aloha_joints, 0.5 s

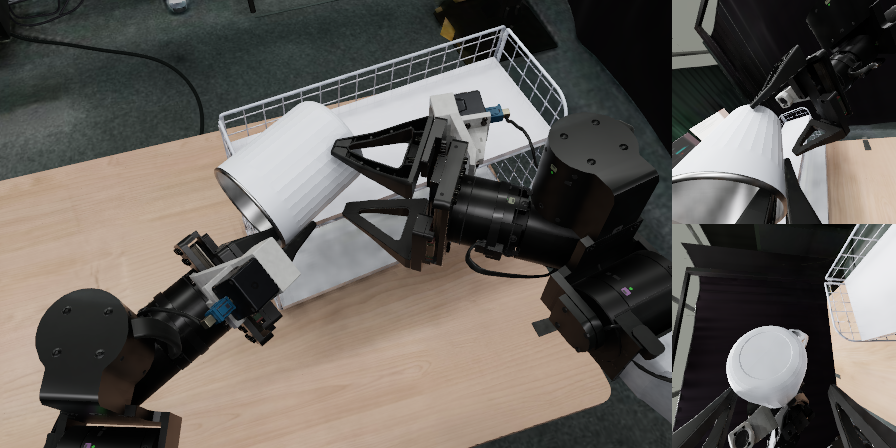R joints 10 64 58 -1 -44 82, 325 -54 367, 59 80 -9, -2 -10 -100, 94. L joints -18 68 46 27 45 27, 305 0 354, 43 -90 7, -75 -41 -52, 8. Camera 54 43 785, 49 -15 -86, -29 -96 0
[-0.323, 1.182, 0.811, 0.480, 0.793, 0.469, 0.09, 0.172, 1.119, 1.006, -0.013, -0.761, 1.438, 0.99]

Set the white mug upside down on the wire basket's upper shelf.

[-0.322, 1.182, 0.811, 0.466, 0.790, 0.469, 0.00, 0.247, 1.204, 1.072, 0.043, -0.661, 1.423, 1.00]
